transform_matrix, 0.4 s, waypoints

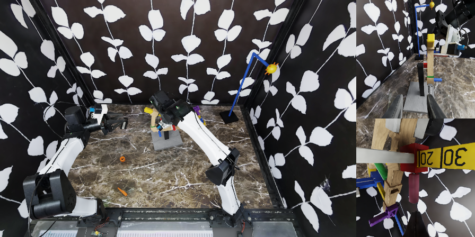R 410 -60 319, 76 -22 -61, 57 68 47, 0. L 367 218 302, 41 -91 -7, -91 -40 -9, 32. Camera -118 -48 892, 64 -1 -77, 0 -100 1
right matrix: -0.306 0.570 0.762 0.410 0.702 0.676 -0.224 -0.060 -0.643 0.466 -0.607 0.319; gripper: 0.000
left matrix: -0.057 -0.911 0.410 0.367 -0.102 -0.403 -0.910 0.218 0.993 -0.093 -0.070 0.302; gripper: 0.032

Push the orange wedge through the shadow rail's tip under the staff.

right matrix: -0.442 0.602 0.665 0.380 0.798 0.603 -0.016 -0.081 -0.410 0.524 -0.747 0.329
left matrix: 0.316 -0.692 0.649 0.337 -0.073 -0.700 -0.711 0.227 0.946 0.177 -0.271 0.252
